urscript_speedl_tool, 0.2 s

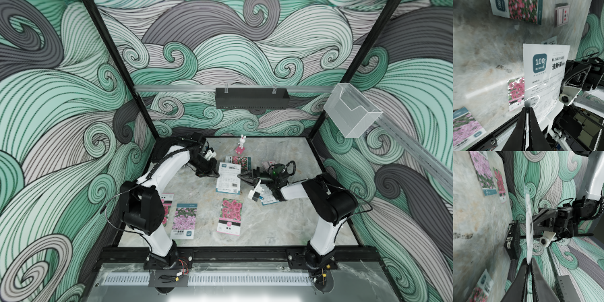R 66 632 369, -100 -1 9, 1 -100 2, 3. L -47 616 366, 58 81 -6, 81 -59 -6, 3. Camera 795, 0 77 64, 100 0 0

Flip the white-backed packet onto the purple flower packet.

speedl(in_tool([0.001, 0.002, 0.000, 0.01, 0.00, 0.00]), a=5) # right
rq_move(255) # right
speedl(in_tool([0.000, 0.000, 0.000, 0.00, 0.00, 0.00]), a=5) # left
rq_move(255) # left
